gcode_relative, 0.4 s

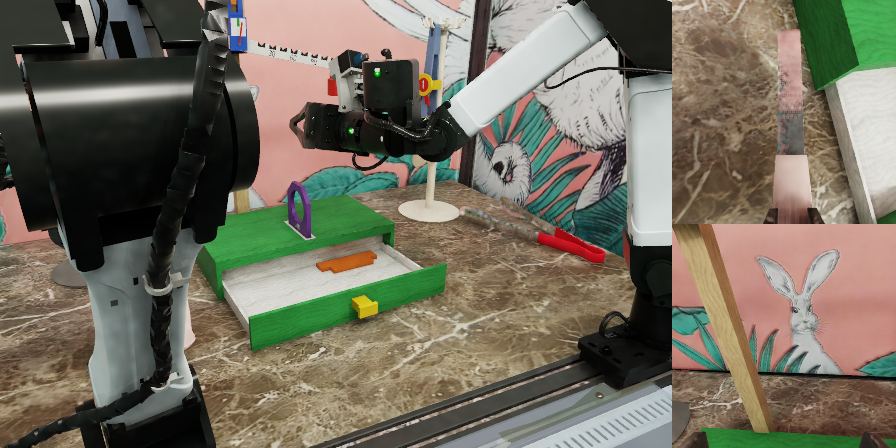R 428 -1 251, 96 26 -8, 24 -95 -20, 71. L 272 270 94, 55 -37 -75, -14 -93 35, 14. Camera -320 291 410, 84 -37 -38, -40 -91 0

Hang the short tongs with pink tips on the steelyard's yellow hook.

T1 G91 G1 X-18.8 Y36.4 Z-23.5 A4.5 B8.7 C4.2 S71.5
T2 G91 G1 X4.9 Y6.6 Z1.3 A-6.1 B-3.7 C-2.7 S0.0
